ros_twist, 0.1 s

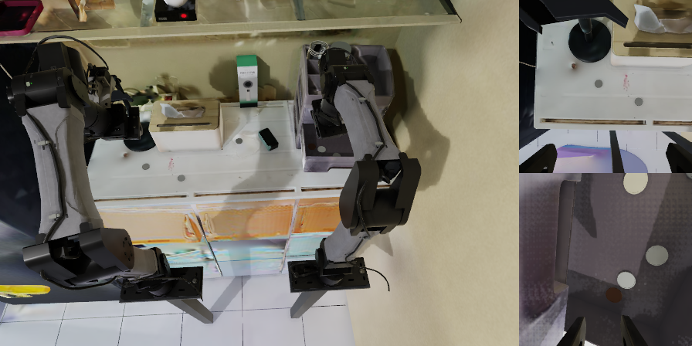R 335 -229 145, 28 -7 -96, -95 -15 -27, 31. L 273 269 250, 45 -1 -90, 3 -100 3, 92. Camera -178 -23 779, 52 -3 -85, -6 -100 0

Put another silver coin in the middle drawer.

right_twist: {linear: {x: -0.046, y: 0.139, z: 0.032}, angular: {x: 0.11, y: -0.02, z: 0.02}}
right_gripper: {position: 0.050}
left_twist: {linear: {x: 0.000, y: 0.000, z: 0.000}, angular: {x: 0.00, y: 0.00, z: 0.00}}
left_gripper: {position: 0.092}
